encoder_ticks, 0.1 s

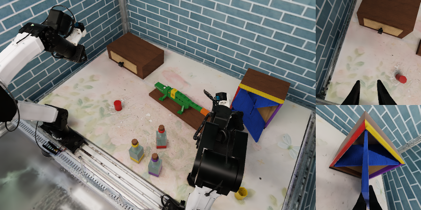R joints 15 95 30 49 27 -39, 420 -275 134, 94 -23 -25, 1 -71 71, 5. L joints 16 58 60 -58 1 1, 250 372 226, 55 15 -82, 25 -97 -1, 29. Camera -164 -296 817, 51 35 -78, 57 -82 0
2216,3130,2384,2608,2360,1603,5,2234,2704,2728,1393,2056,2062,29

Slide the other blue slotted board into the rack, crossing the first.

2208,3149,2407,2607,2345,1595,0,2234,2704,2728,1393,2056,2062,30
